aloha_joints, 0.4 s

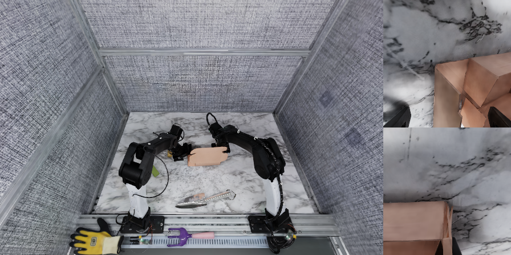R joints 30 123 94 -56 2 26, 369 -94 22, 8 0 -100, 6 -100 0, 5. L joints -20 111 71 -34 26 -34, 351 94 33, 8 -50 -86, 14 -85 51, 79. Camera -124 72 881, 64 0 -77, 0 -100 0
[-0.353, 1.937, 1.239, -0.597, 0.457, -0.589, 0.85, 0.527, 2.151, 1.637, -0.977, 0.028, 0.461, 0.06]

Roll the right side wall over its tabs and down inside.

[-0.342, 1.936, 1.213, -0.477, 0.547, -0.572, 0.86, 0.527, 2.151, 1.637, -0.977, 0.028, 0.461, 0.03]
